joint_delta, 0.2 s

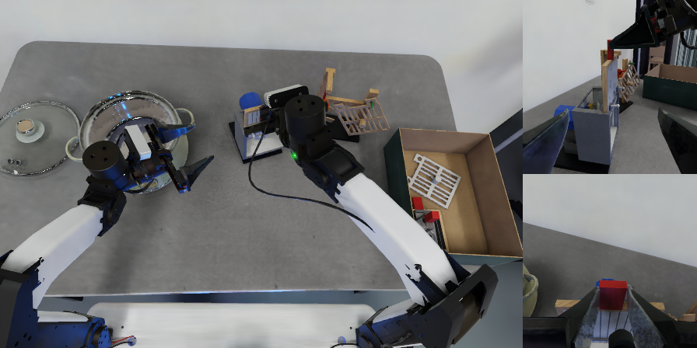R joints 35 93 83 -14 13 4, 450 -65 280, 86 29 -42, 32 -95 2, 24. L joints -13 86 43 42 47 2, 374 86 232, 50 -86 -3, -86 -51 1, 83. Camera 15 -4 852, 42 -6 -90, -1 -100 6

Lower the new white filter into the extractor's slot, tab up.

R498503435568501503476 L500500500500500500501
